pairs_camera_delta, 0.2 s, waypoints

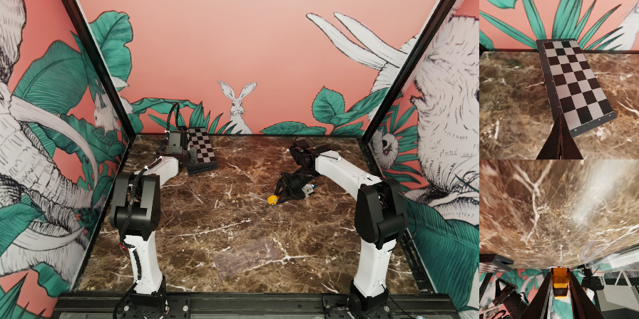R 139 141 886, -53 64 56, 25 74 -62, 25. L -216 -23 1020, -1 -13 99, 100 -2 1, 0. Camera 878, 2 -63 -77

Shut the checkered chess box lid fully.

R: position x=+0 y=+0 z=+0 rotation rx=-0.1 ry=+0.0 rz=+0.0 grip=-4 | L: position x=-1 y=+27 z=+30 rotation rx=-4.0 ry=+1.2 rz=+3.6
